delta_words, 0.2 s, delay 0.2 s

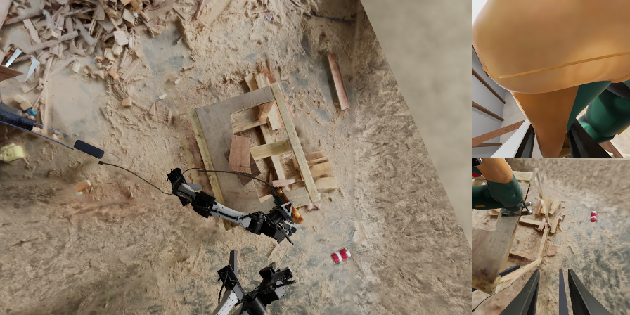R 194 1261 -387, 46 80 38, 53 10 -84, 40. L 261 1240 -83, 72 34 61, -29 94 -18, 40. Camera 2164, 0 99 12, 100 0 0

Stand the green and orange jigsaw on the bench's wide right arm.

R right 0 open 1 L left 3 down 2 away 6 tipnear 2 tipright 1 open 39
